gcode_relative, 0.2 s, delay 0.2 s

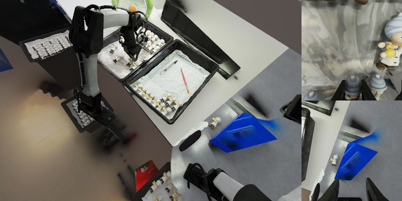R 272 -352 314, 46 1 -89, 0 -100 -1, 42. L 367 323 59, -5 -13 -99, -20 -97 14, 25. Camera -84 -76 715, 37 23 -90, 53 -85 0

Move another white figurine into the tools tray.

T1 G91 G1 X0.0 Y0.0 Z0.0 A0.0 B0.0 C0.0 S42.1
T2 G91 G1 X0.0 Y0.0 Z0.0 A0.0 B0.0 C0.0 S40.5
